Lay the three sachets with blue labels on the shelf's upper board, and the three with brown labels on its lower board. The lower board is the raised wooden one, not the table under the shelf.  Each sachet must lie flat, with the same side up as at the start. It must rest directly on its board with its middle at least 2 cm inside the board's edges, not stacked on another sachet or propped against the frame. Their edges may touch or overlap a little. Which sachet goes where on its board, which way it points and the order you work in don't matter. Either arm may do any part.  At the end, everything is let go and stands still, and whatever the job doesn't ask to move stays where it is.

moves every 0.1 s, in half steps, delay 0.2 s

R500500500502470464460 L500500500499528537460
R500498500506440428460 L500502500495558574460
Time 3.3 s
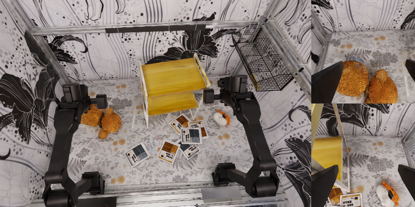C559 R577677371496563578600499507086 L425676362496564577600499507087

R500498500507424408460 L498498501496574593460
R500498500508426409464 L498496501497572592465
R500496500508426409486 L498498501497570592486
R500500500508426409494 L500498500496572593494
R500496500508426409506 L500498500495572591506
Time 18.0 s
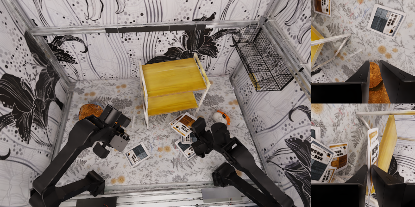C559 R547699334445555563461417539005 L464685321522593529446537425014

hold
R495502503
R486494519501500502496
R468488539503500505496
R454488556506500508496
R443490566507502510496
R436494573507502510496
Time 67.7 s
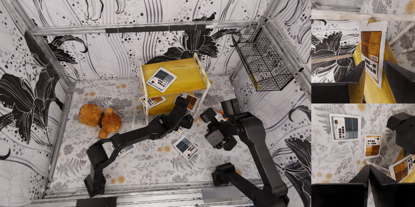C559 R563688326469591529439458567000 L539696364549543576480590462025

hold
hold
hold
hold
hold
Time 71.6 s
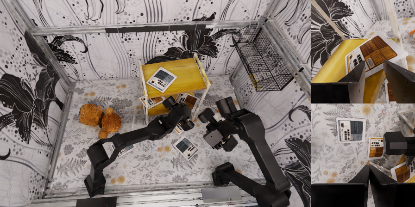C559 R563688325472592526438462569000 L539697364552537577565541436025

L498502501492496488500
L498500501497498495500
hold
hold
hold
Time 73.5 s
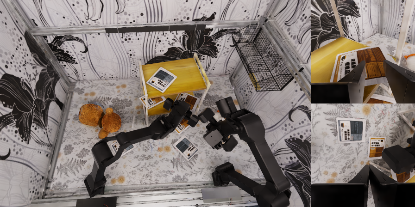C559 R563688325472592526438462569000 L546698367556527578581500442025

hold
hold
hold
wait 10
L503512501502502499475
L503522501502502499475
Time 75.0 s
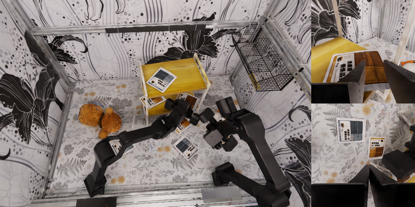C559 R563688325472592526438462569000 L546698368556527578582497442025

L502524499501502502490
L500518500
L498510501
L500508500
L496504512500496500500
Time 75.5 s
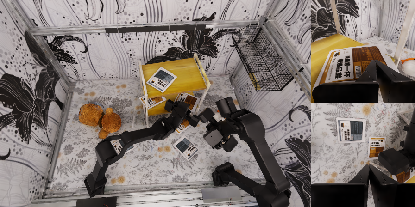C559 R563688325472592526438462569000 L546701368557526578581498441000

L494504523
L494500531500496500500
L493500532500496500500
L495500528500494500500
L493502529
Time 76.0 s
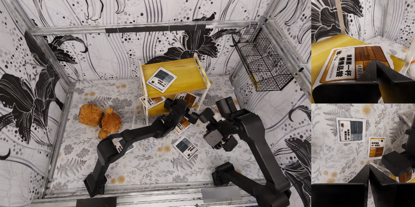C559 R563688325472592526438462569000 L545702373554526580583498444000

L494500531498496501500
L493500532497494499500
L493500529
L495500528500496500500
L495490518
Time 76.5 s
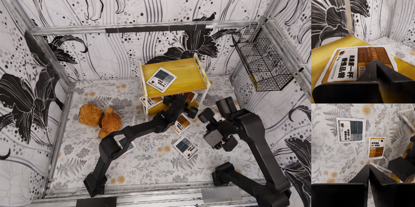C559 R563688325472592526438462569000 L544702380551527582585497448000

L499480506
L502484489
L505492479502504499500
L505500475
L505498475500504500500
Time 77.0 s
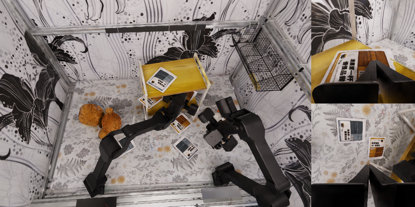C559 R563688325472592526438462569000 L544700380551527582585497448000

L502496479
L502496482500504500500
L503500486
L504502485
L501500487
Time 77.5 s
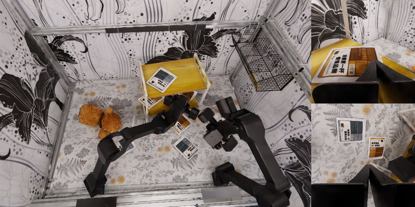C559 R563688325472592526438462569000 L545699375553527580584497445000

L500502490500502500500
L500500490
L502500489
L502500489500502500500
L502500492
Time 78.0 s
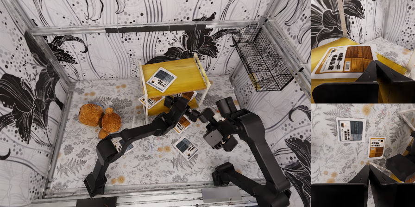C559 R563688325472592526438462569000 L545699373554527580583498444000

L500500493
L500498493500502500500
L502504492
L503500491
L502502489
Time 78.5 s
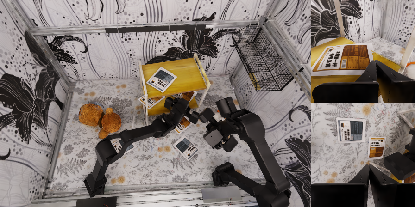C559 R563688325472592526438462569000 L546699370555527579582498443000

L500498490500502500500
L500498490
L502500492
L501502497
hold
